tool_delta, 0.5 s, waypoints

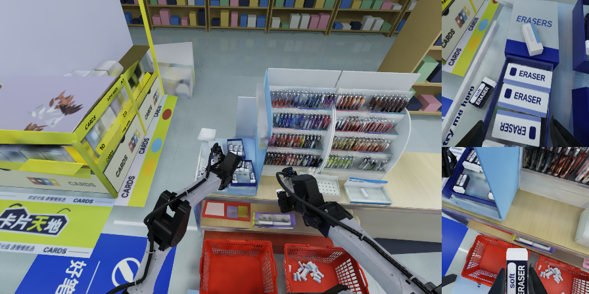R 232 706 401, -17 71 68, 97 -1 25, 20. L -18 800 591, -18 67 72, 98 3 22, 61. Camera 892, 0 74 68, 100 0 0

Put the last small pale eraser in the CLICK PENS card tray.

R500500500500500500489 L566499448485511501505
